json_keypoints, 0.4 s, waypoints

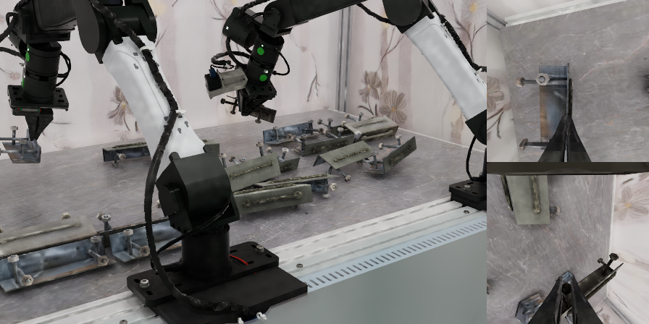R 495 -70 102, 49 3 -87, 86 -18 48, 13. L 539 385 101, 36 11 -92, -8 -99 -15, 3. Camera -628 649 401, 80 -51 -30, -54 -84 0
{"right": {"points": [436.1, -73.5, 207.0, 480.6, -67.2, 94.5, 508.8, -73.0, 110.1]}, "left": {"points": [494.8, 372.5, 211.7, 537.6, 374.1, 99.0, 539.5, 396.6, 102.4]}}

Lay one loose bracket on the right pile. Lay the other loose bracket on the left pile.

{"right": {"points": [437.2, -71.9, 199.2, 486.1, -67.3, 89.3, 503.4, -70.8, 98.6]}, "left": {"points": [496.0, 373.1, 206.8, 538.2, 376.8, 94.0, 539.9, 396.5, 97.1]}}
